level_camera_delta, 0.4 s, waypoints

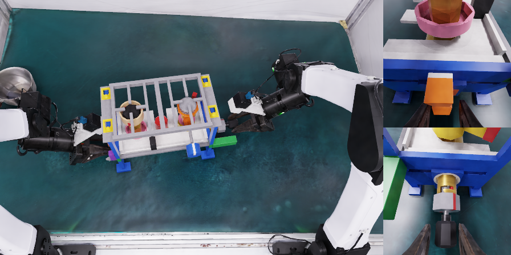R 148 675 348, -75 64 -14, -18 0 98, 37. L -183 690 288, 84 53 15, 18 -2 -98, 33. Camera 724, 4 90 44, 100 -5 0

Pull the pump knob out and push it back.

R496503503501500500501 L501498504502500501499
